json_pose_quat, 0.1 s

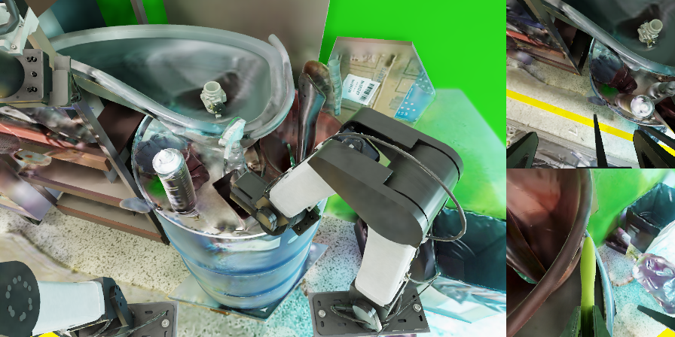R 249 -156 39, 54 -50 -68, -79 -58 -20, 12. L 278 280 372, 50 1 -86, 0 -100 -1, 92. Camera -99 -15 715, 55 -3 -83, -6 -100 -1
{"right": {"position": [0.249, -0.156, 0.039], "rotation": [0.092, 0.800, -0.447, 0.388], "gripper": 0.012}, "left": {"position": [0.278, 0.280, 0.372], "rotation": [0.007, -0.965, 0.000, -0.261], "gripper": 0.092}}

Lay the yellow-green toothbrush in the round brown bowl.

{"right": {"position": [0.243, -0.158, 0.046], "rotation": [0.089, 0.796, -0.456, 0.388], "gripper": 0.000}, "left": {"position": [0.278, 0.279, 0.372], "rotation": [0.006, -0.965, 0.001, -0.261]}}
